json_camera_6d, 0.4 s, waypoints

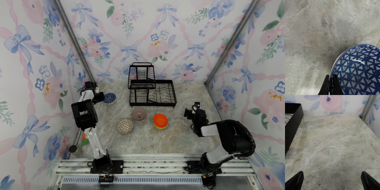R 399 117 943, 16 -45 88, 99 7 -15, 93. L -347 36 1027, 14 19 97, 93 -36 -6, 5. Camera 882, 0 -63 -78
{"right": {"position": [0.399, 0.117, 0.943], "rotation": [-0.010, -0.891, -0.453, 0.986, 0.065, -0.150], "gripper": 0.093}, "left": {"position": [-0.347, 0.036, 1.027], "rotation": [-0.333, -0.914, 0.230, 0.933, -0.356, -0.062], "gripper": 0.005}}

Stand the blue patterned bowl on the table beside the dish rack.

{"right": {"position": [0.399, 0.117, 0.943], "rotation": [-0.010, -0.891, -0.454, 0.986, 0.065, -0.150], "gripper": 0.093}, "left": {"position": [-0.347, 0.036, 1.026], "rotation": [-0.332, -0.915, 0.232, 0.934, -0.353, -0.058], "gripper": 0.028}}
